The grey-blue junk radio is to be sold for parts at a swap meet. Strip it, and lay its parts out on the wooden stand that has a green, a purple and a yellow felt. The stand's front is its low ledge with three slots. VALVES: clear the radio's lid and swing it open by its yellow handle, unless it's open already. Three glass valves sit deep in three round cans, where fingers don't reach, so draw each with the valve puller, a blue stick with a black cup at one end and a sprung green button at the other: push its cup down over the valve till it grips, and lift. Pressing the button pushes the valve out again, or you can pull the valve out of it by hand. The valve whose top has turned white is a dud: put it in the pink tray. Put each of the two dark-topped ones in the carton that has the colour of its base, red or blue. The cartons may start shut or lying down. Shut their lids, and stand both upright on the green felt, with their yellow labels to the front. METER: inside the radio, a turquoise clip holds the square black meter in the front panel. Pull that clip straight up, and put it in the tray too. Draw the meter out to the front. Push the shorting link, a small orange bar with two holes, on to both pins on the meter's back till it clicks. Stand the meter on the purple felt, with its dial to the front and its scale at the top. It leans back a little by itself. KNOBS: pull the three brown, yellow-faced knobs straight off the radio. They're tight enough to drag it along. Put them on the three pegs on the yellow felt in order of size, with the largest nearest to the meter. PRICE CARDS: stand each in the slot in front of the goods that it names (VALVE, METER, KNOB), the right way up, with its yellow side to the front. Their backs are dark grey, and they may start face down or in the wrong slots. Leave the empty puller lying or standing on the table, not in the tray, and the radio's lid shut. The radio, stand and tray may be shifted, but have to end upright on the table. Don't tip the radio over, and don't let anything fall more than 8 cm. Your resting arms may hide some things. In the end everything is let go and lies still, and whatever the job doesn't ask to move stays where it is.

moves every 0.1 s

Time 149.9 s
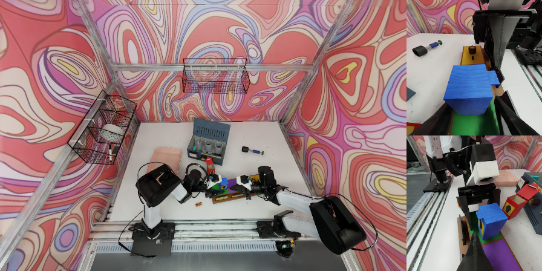C550 R535699328405532508509502600000 L526708336594532514515501401061

L508502507500497499500
L503501505500497499500
L500501504500497499500
L499500504
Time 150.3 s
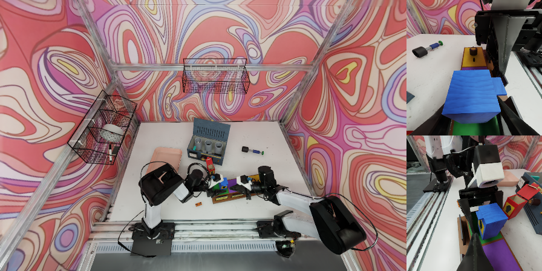C550 R535699328405532508509502600000 L528708337594531515516501401061

L499501503
L499502502
L499502502
hold
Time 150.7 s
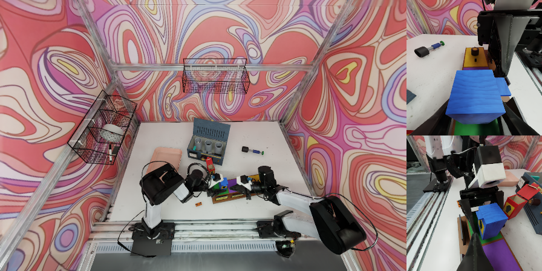C550 R535699328405532508509502600000 L528708337594531517517501402061

hold
hold
L499502499
L499502499
L499502499
L499501499
L499501499
L499501499
L499501499
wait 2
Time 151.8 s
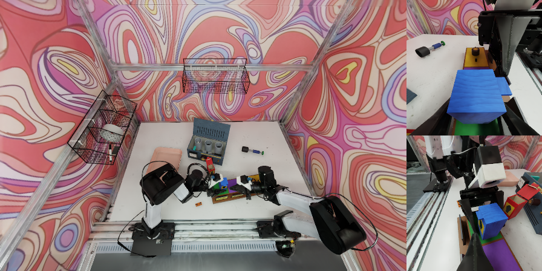C550 R535699328405532508509502600000 L528708337594531517518501402061

L499500499500500501461
L499500499500500501461
L500500499500500501479
L500500500500500500486
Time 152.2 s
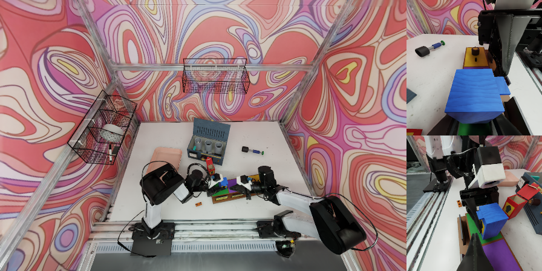C550 R535699328405532508509502600000 L528709337594531517518501402036

L500500500500500500486
L500500500500500500486
R495499503501500501500
R490498505502501501500
R487499506
R487500507
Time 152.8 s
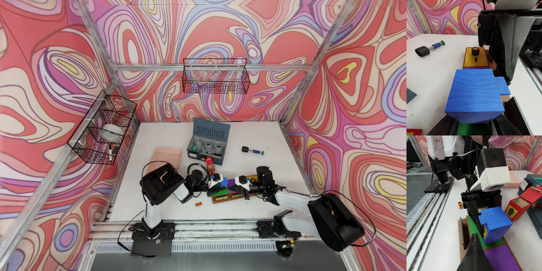C550 R533699327405531506507502600000 L528709337594531517518501402036

R488501509502503500500
R488502510502503500500
R489503510501503500500
R490504510500503499500
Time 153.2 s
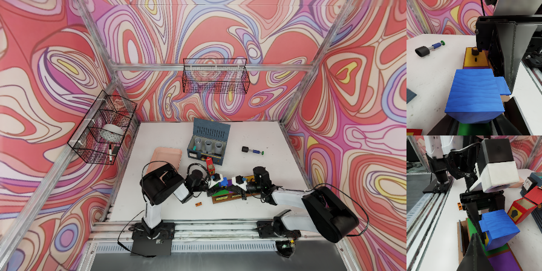C550 R529701328405532505507503600000 L528709337594531517518501402036

R493501509501503500500
R495498509502503500500
R496496510503503501500
R497496508502502500500
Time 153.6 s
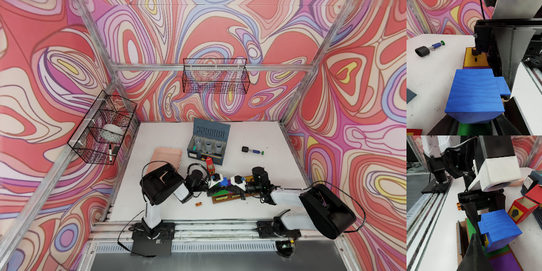C550 R528702328405532506508504600000 L528709337594531517518501402036

R497497508
R497497507
R497497507
R497496506
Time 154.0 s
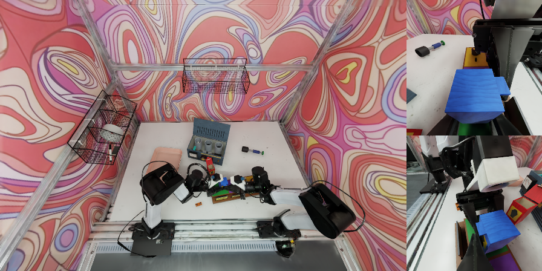C550 R528702329406532507509503600000 L528709337594531517518501402036

R498497505
R499498502
hold
hold
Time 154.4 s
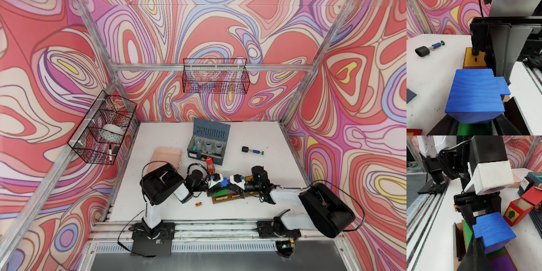C550 R528701330406532508509502600000 L528709337594531517518501402036

R500497499
R501496498498500499500
R501492499
R501489499
R501489499
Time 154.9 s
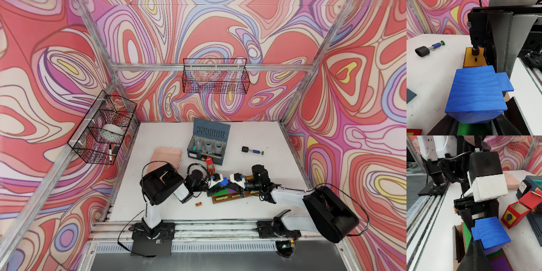C550 R527698331405532508509501600000 L528709337594531517518501402036

R502490498
R502490498497500499500
R502489499
R501487501
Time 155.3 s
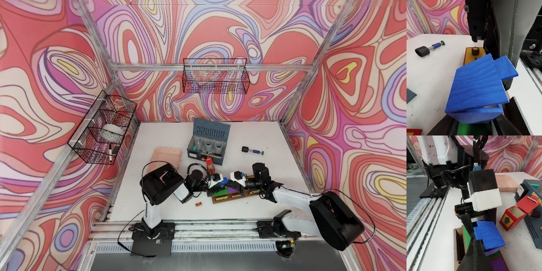C550 R527694331406532508509502600000 L528709337594531517518501402036

R501485504498500499500
R499484511500500500500
R498485517
R499492520
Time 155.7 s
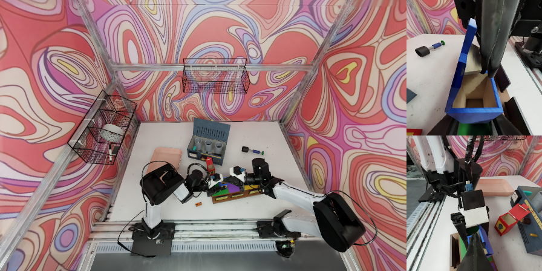C550 R525688336405531509510501600000 L528709337594531517518501402036

R499499521
R500504517
R499505513
R500503506
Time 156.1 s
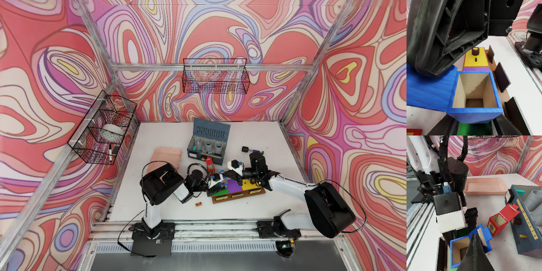C550 R525689342406533510511502599000 L528709337594531517518501402036

R501500501500497501500
R502498497501497502500
R502498497501498502500
R502498497
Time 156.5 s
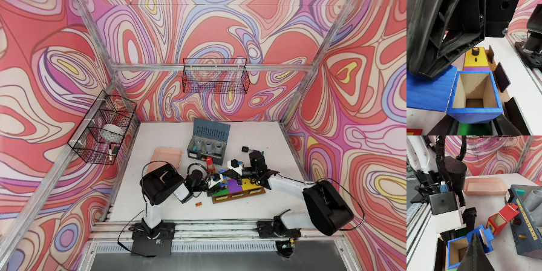C550 R524689343406532510511502599000 L528709337594531517518501402036

R502499497
R502499497
R501500497
R501501497
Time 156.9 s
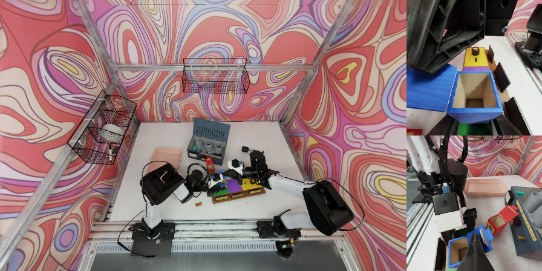C550 R525689343405531509509502600000 L528709337594531517518501402036

R501501497
R501502498
R501502498
hold
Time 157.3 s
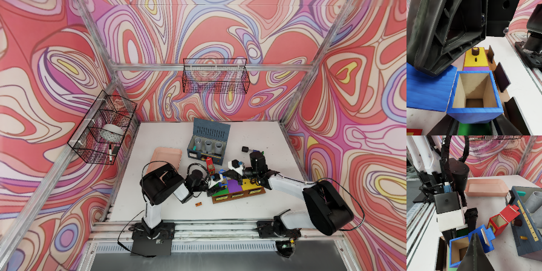C550 R525689343405531508509502600000 L528709337594531517518501402036

hold
hold
hold
hold
L500500500500500500522
